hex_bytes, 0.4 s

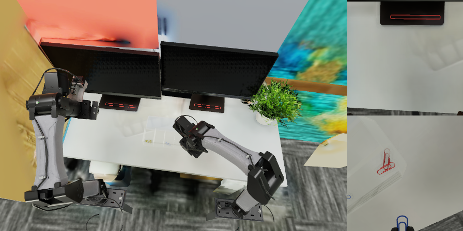R 100 862 327, 0 99 16, 73 11 -68, 8. L -329 661 409, 2 88 48, 100 2 -8, 91. Camera 966, 2 86 51, 100 -2 0

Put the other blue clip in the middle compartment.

65258C82481C8518B4F8F800800800800800800013
